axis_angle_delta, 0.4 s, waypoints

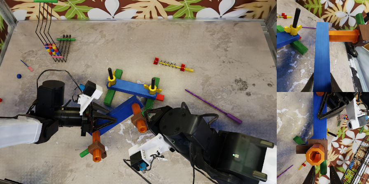R 206 -30 200, 64 49 -59, 31 54 78, 24. L 239 84 98, 6 -96 -27, -84 -19 50, 22. Camera -6 -5 720, 48 1 -88, 1 -100 -1

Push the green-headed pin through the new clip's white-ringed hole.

right position: -3.6 -2.8 3.4; rotation: -0.07 0.32 -0.95 1.2; gripper: 2.5
left position: 3.3 0.2 4.0; rotation: 0.07 -1.00 -0.03 24.5; gripper: 0.0
